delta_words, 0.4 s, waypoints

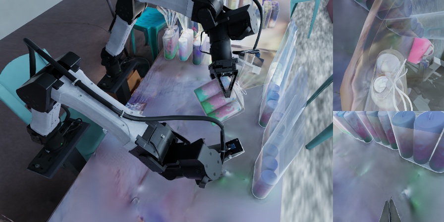R 105 533 287, 69 61 40, 26 31 -92, 0. L 137 442 448, 7 71 -70, 4 -70 -71, 40. Camera 606, -6 75 66, 100 8 0

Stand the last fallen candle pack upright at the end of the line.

R down 6 near 1 tipleft 1 L right 52 down 9 away 85 tipaway 22 ccw 22 tipright 8 close 40
